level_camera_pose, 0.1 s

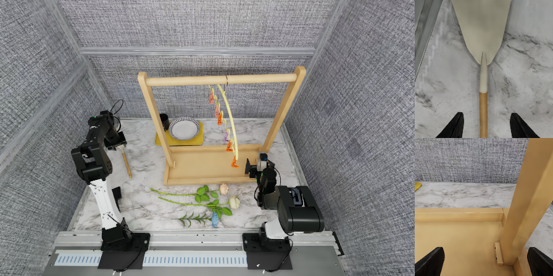R 256 789 480, 1 23 97, 100 -3 0, 92. L -503 821 591, -7 99 12, 87 0 49, 51. Camera 892, 0 78 62, 100 0 0
R564697370501523597600497500092 L374705398493599512587500549051

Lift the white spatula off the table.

L375707395495600506587501550050
